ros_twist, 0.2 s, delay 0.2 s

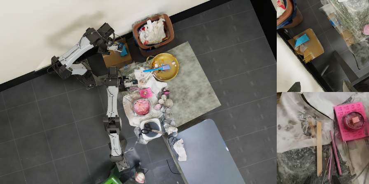R 259 113 68, 54 -18 -82, -29 -96 2, 26. L 226 353 201, 21 -15 -97, -56 -83 1, 55. Camera 253 -49 1489, 3 7 -100, 92 -38 0

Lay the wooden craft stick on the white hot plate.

right_twist: {linear: {x: 0.063, y: -0.020, z: -0.036}, angular: {x: -0.04, y: -0.01, z: 0.03}}
right_gripper: {position: 0.026}
left_twist: {linear: {x: 0.000, y: 0.000, z: 0.000}, angular: {x: 0.00, y: 0.00, z: 0.00}}
left_gripper: {position: 0.056}
